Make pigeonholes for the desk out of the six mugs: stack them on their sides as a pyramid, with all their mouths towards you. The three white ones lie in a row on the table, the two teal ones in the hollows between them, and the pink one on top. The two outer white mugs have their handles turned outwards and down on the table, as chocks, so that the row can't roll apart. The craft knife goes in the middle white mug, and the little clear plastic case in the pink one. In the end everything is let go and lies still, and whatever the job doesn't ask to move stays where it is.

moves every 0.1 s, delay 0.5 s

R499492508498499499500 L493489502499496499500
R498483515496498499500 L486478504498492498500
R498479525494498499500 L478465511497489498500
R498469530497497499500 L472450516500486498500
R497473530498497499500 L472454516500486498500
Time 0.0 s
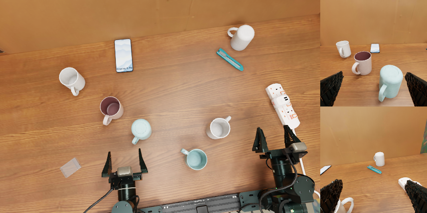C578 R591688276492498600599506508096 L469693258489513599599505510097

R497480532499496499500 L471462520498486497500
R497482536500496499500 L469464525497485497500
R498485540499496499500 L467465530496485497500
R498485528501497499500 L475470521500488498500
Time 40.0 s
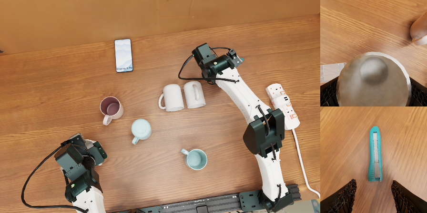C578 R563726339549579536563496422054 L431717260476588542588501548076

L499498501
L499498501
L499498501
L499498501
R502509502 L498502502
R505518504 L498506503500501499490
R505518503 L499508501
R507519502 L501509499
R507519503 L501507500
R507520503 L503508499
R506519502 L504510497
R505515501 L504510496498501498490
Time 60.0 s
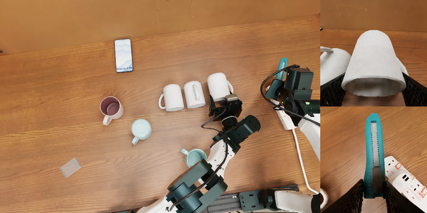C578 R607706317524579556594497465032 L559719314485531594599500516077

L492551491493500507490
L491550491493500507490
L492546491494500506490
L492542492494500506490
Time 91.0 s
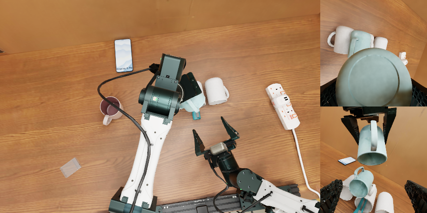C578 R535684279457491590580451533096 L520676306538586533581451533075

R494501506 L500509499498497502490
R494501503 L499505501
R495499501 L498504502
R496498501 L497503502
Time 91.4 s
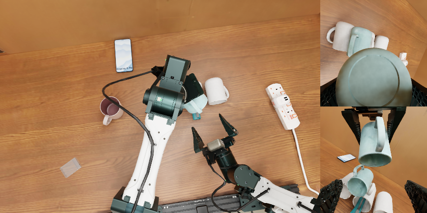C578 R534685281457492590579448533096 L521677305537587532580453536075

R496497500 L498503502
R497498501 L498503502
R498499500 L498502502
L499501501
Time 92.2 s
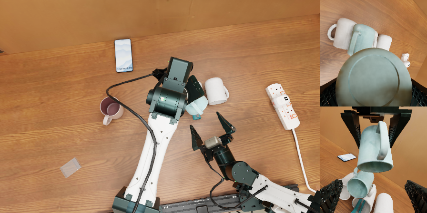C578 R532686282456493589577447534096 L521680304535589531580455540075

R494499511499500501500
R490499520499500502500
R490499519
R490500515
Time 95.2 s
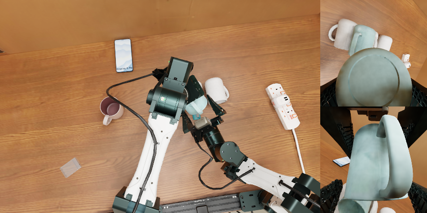C578 R525685296456493590578448534086 L521680305534589531580455540075

hold
hold
L500499500500501499523
L500499500500501499523
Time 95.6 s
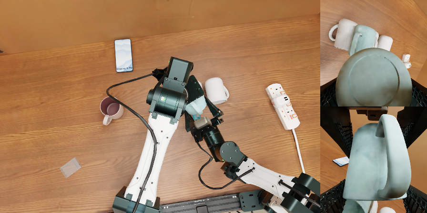C578 R525685297456493590578448534076 L521680305534589531580455540075

L500499500500500499519
R501495499
R501495500
R501496500
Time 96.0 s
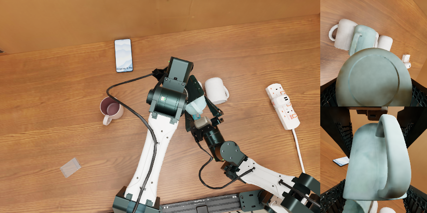C578 R525685297456494589578448535076 L521681305534589531580455540078

R503493498502501502490 L497499502
R504491497503501504490 L496499504500501499500
R507495494502501503490 L496491502
R509503492 L495482500
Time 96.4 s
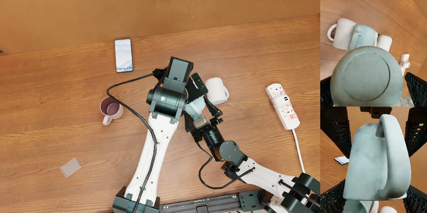C578 R525686296455495589577447536076 L522680305535588531580455540097

R513510489 L489469497
R515511488 L484459495504500500500
R512508490 L486467498504500500500
R515504497497502503490 L481469498503496498500
R519499503494503505490 L476470495500493496500
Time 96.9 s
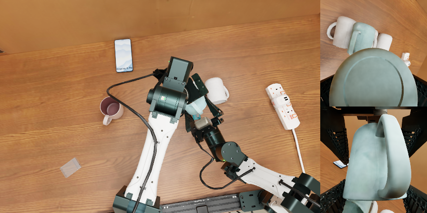C578 R526684296455492589578448535076 L522680303536589528580455540097

R518498504494503506490 L477473496499493495500
R516500507492504508490 L474479500498488492500
R514504509489503508490 L471490502494484490500
R514505512486504508490 L465496503492480487500
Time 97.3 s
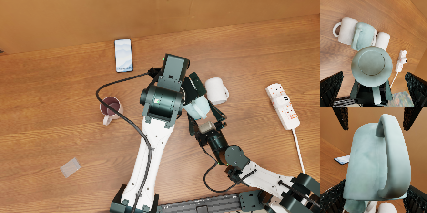C578 R529687293455492589578448535076 L518670301536589529579455540097

R511496514488505511490 L463497503492478486500
R507490515489505513490 L464501502491478485500
R506489515490505513490 L466498499491478485500
R505490514489505513490 L467498498492478485500
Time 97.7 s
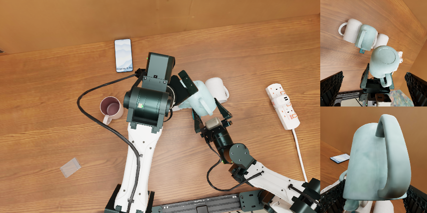C578 R535689296460500592581453535076 L509663300538587530572451549097

R504490514489505513490 L467499498493478486500
R504489513490506513490 L468503498492478486500
R503488512490506513490 L467506499491478486500
R503489511490506512490 L468511500491478487500
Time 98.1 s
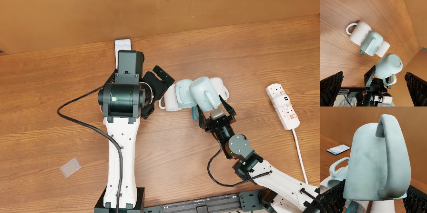C578 R539692300466511593585461536076 L497668303542586529555451568097

R502489511490506512490 L469515501491478488500
R501488508494505510490 L479510498492484491500
R500489507494505510490 L479510497492484490500
R501493507492506509490 L475514499492482490500
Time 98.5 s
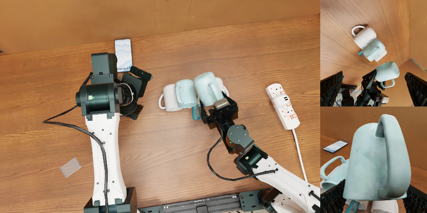C578 R542694304471525592590473535076 L484673304546583530528454584097

R501492507494505508490 L479513499493485492500
R500492507494505508490 L476515498492483491500
R500497506491505507490 L474519498491481490500
R500499505489506507490 L468525496488478488500
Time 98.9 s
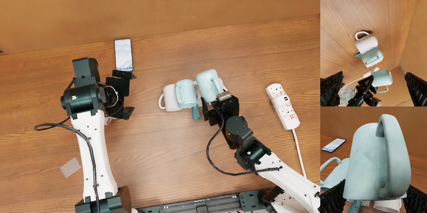C578 R543694306474534590593482533076 L475679305548582532508460591097

R499500505488507508490 L466526495488476488500
R499503504487507508490 L468527494488476487500
R499506503487507507490 L469528492487476486500
R498508503487507508490 L471524490488476485500
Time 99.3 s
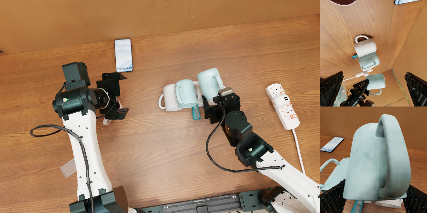C578 R544695307477542588595489530076 L467686305549580534490466594097

R496510502487507508490 L472522489488475485500
R496514503491506508490 L478524490490478487500
R497516503495504506490 L484524493492482489500
R498517503497503504490 L491522494493487491500
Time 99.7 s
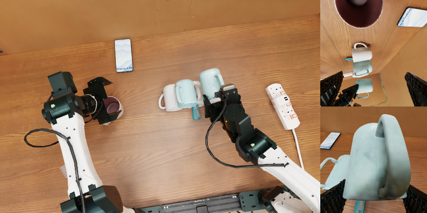C578 R545696307480554582597497525076 L455694303549579538465478591097

R500516501498502502490 L495513496494491493500
R503519499497502501490 L497512497495494495500
R505521498496502500490 L498514499496496496500
R505521498496502500490 L498516498496496497500
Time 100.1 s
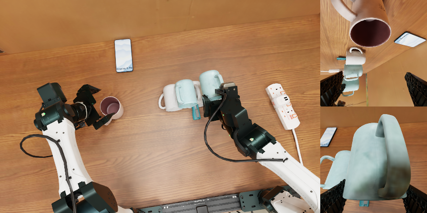C578 R544700307480561577598505521076 L447703300548577542445489583097

R504520498496502500490 L499516498496497497500
R504519498496502500490 L500514497496497498500
R504519498496502500490 L500514498496498498500
R504519498496502500490 L500515498496498498500
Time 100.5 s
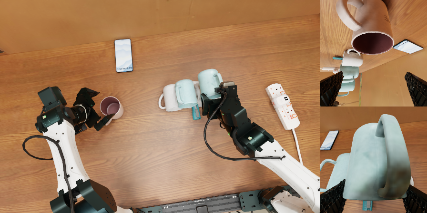C578 R544700308479559578598508520076 L446706300548577542440493580097

R504518498496502500490 L500513498496498499500
R504516498497502499490 L500510498496498499500
R503515497497501499490 L500508498496498499500
R503514497497501499490 L499507498497498499500
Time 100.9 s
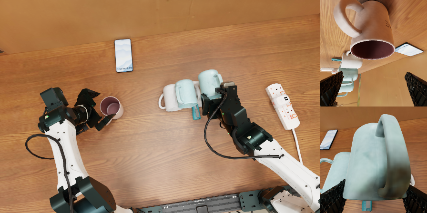C578 R544702308479560577598510519076 L446709299548577542439495579097

R503514497497501499490 L498507498497498499500
R503514497497501499490 L499506498497498499500
R503512498 L499506498497499499500
R502506499 L500504498
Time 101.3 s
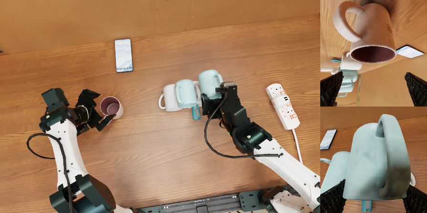C578 R544703308479560577598511519076 L446711299549577542439496579097

L500502498
hold
hold
hold
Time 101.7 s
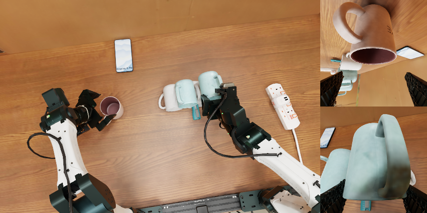C578 R545706308480562576598510518076 L446712299549577541438497578097

R501507500 L505509502
R501513500500501500490 L508517504500502500500
R501515499 L507518503
R501515498 L507518504
R500511499 L506516504
R500510499 L505515504
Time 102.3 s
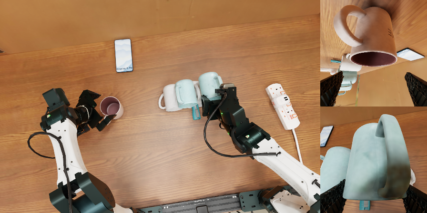C578 R545707308480562576598511518076 L446713299549578540438498578097

R500510499 L505513503
R500508499 L504510502
R500506499 L502509502
R500505499 L500508503
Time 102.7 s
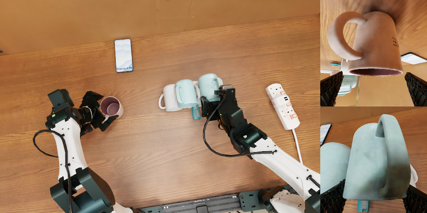C578 R545711308480562576598511517076 L447719300549578540438499579097

R500506499 L500509503
R500507499 L499510502501500501500
R500505499 L499507502
R500503499 L500504501
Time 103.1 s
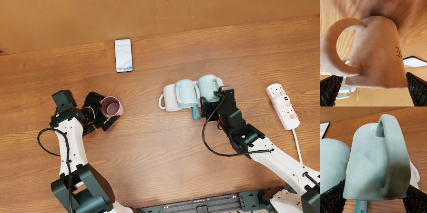C578 R545714307480562576598511517076 L448723300549578539438499579097

L500502502
L500501502
L500501502
L500501502
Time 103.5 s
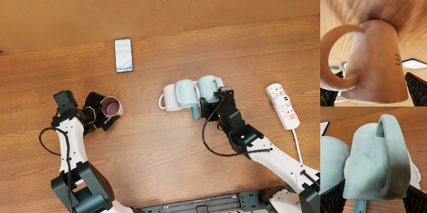C578 R545716307480562576598511517076 L448725300549578539438499579097

hold
hold
hold
hold
hold
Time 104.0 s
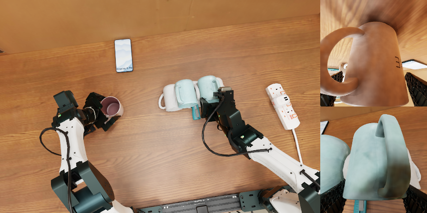C578 R545716307480562576598511517076 L448725300549578540438498579097

hold
R500500501500500500515 L501500500500500500460
R500500501500500500515 L501500500500500500460
R500500500500500500513 L501500500500500500460
L500500500500500500460
L500500500500500500460
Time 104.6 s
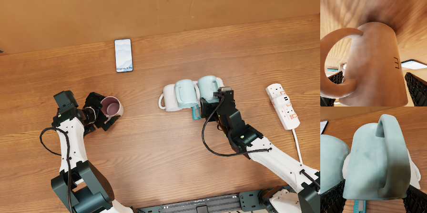C578 R546716307480562576598511516076 L448725301549578540438498579097

hold
R500502496499500499500 L499490503503501501490
R501504493498500498500 L497480506505501502490
R502502492 L502473507506504505490
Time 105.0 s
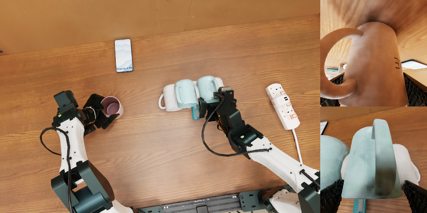C578 R546716308481562576598511516090 L448726301549578540438498579080

R501500490 L507465508507507508490
R500495489 L514457512510513514490
R500491488 L518449515514517519490
R500486487 L519444518517519521490
R500483487 L518442518518520522490
R501482486 L517445517518520522490
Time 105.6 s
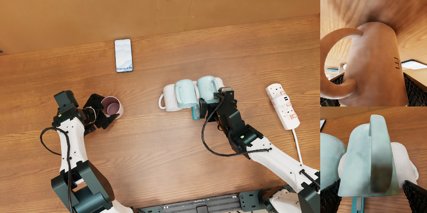C578 R547717307482564575598509515090 L449725300549579538440499580080

R501481485 L517449515517520522490
R501480483 L517449514517520522490
R501480482 L517448514518520522490
R503479481 L518447514518520522490
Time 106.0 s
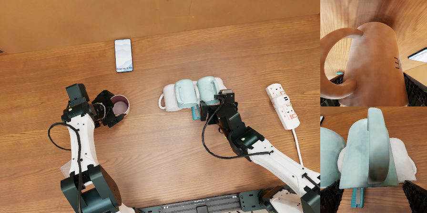C578 R547716304483565574598508515090 L458718302543584533456487589080

R503478480 L518447514518520522490
R506477482502498502507 L518447513518520522490
R509476484503497502507 L518447513518520521490
R514480492503495502500 L518447512519519521490
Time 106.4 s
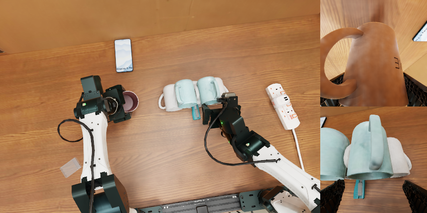C578 R548712299483565574598508515090 L467712305535588532480474594080

R518483500503493501500 L518446512519519521490
R520487505503490500500 L518445511519519522490
R519489507503488499500 L519444512520519522490
R516489508503486499500 L519445512520519522490
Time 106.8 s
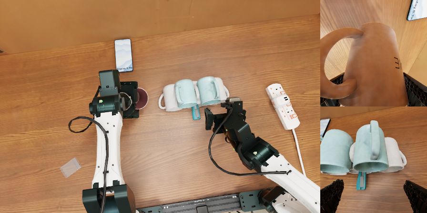C578 R551705294482564575598509516096 L477705307526591533506465593080

R513488510504485499500 L519446512520519521490
R511487512505485500500 L520448514520518521490
R510486513506484500500 L521450515520518521490
R509487515506484500500 L522450515520518522490
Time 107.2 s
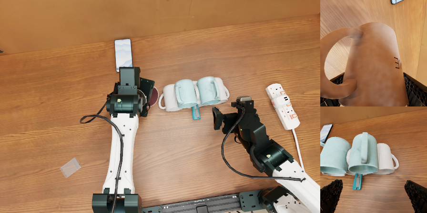C578 R559702296480562576598509519096 L487699309517591537531459586080

R508488517506484499500 L523452514519517522490
R507488520507485499500 L523455513519517522490
R506485522509485500500 L524457513518516522490
R505485522509486500500 L524461511517516522490
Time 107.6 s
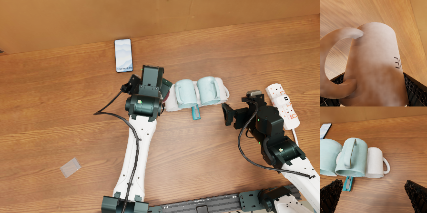C578 R566701301475560576596507526096 L497694311509590543556460573080

R505487520508487500500 L525463511517515523490
R504489519508488500500 L526472508516515523490
R505489519509489500500 L526477506515515524490
R505490517509490501500 L528480502515514524490
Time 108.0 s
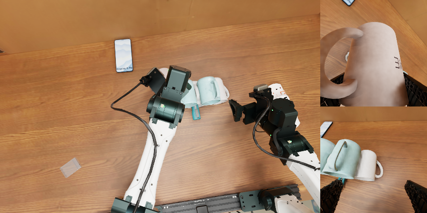C578 R572702306469559575594505535096 L509688312502585552576465554080

R504491516508491501500 L527483499514513524490
R500490511507492501500 L514486500511508519490
R500489510506492500500 L506498500508505516490
R501488510507493500500 L501505502508504514490
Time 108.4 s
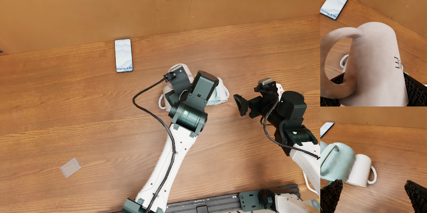C578 R577703312464555575591502542096 L523684313498578562590475535080

R502489511507494501500 L500508502507503513490
R500489509506495501500 L500503500505502511490
R499490507505495501500 L498499501504501508490
R498489507505495501500 L496497503504500507490
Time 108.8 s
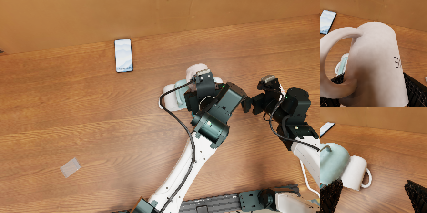C578 R579704315461553575589501546096 L534683311496571571597487519080

R499490507505496501500 L495498504504500506490
R499490506504496501500 L496499504503500506490
R499490506504496501500 L496499503503500506490
R499490506504496501500 L497498503503500505490
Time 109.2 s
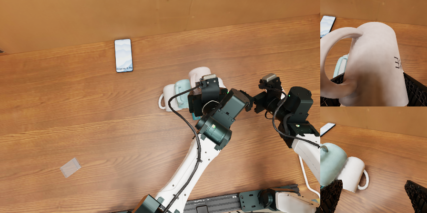C578 R580704316459550576588499548096 L536689310493569572599495515080

R499490506505496500500 L497498503503500505490
R499489506505496500500 L497496504503500505490
R499489505504497501500 L496493504504499504490
R499490504503497501500 L495491504504499503490
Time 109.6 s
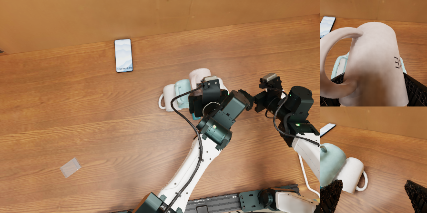C578 R581705317458549576587498549096 L536692310491568572599498514080

R498490504503497501500 L495489504504499503490
R498490504503497501500 L495488504504499503490
R498490504503497501500 L495487505504499503490
R498490504503497501500 L496488504504499502490
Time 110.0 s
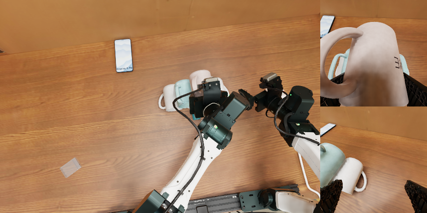C578 R581705318458549577587497549096 L537694309490569572599500514080

R498492503 L497489504503500501490
R499496502 L499490503
L499492502
L500492502
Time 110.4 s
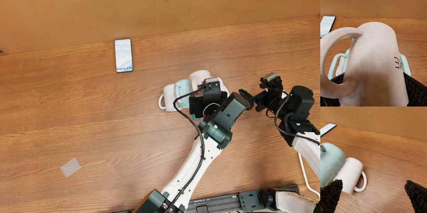C578 R581704318457548577586497550096 L536694310489568572599502514080

L500492502
L500492501
L501492501
L501493501
